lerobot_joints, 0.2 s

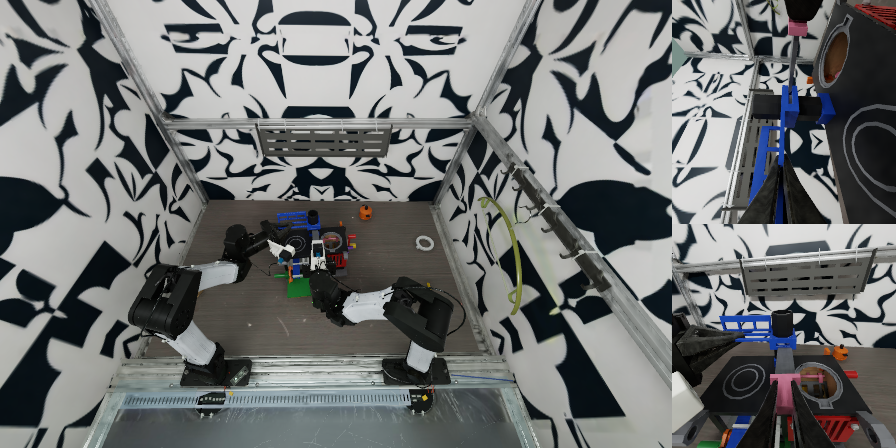R joints 61 99 43 54 54 3, 324 4 214, 99 13 -2, 13 -99 -2, 14. L joints -12 96 42 52 40 92, 411 101 223, 61 -79 -2, -1 2 -100, 5. Camera -129 -46 891, 63 -2 -77, -1 -100 1
{"right_j1.pos": 61.1, "right_j2.pos": 98.9, "right_j3.pos": 43.4, "right_j4.pos": 54.0, "right_j5.pos": 53.6, "right_j6.pos": 3.1, "right_grip.pos": 15, "left_j1.pos": -12.4, "left_j2.pos": 96.5, "left_j3.pos": 42.5, "left_j4.pos": 52.1, "left_j5.pos": 39.7, "left_j6.pos": 91.6, "left_grip.pos": 5}

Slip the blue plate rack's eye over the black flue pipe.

{"right_j1.pos": 61.0, "right_j2.pos": 100.6, "right_j3.pos": 45.0, "right_j4.pos": 54.7, "right_j5.pos": 53.6, "right_j6.pos": 2.4, "right_grip.pos": 0, "left_j1.pos": -12.4, "left_j2.pos": 96.5, "left_j3.pos": 42.5, "left_j4.pos": 52.1, "left_j5.pos": 39.7, "left_j6.pos": 91.6, "left_grip.pos": 0}
